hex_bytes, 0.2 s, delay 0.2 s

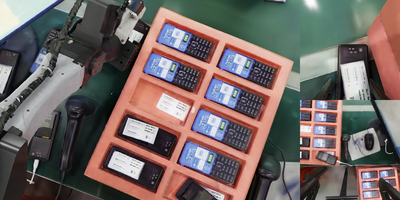R 209 493 -81, 18 88 44, 93 -1 -36, 93. L -53 800 337, 35 83 45, 80 -1 -60, 54. Camera 815, 0 97 24, 100 0 0

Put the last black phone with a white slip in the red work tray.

8008008008008008000007FE8047F77FF7F98026B1
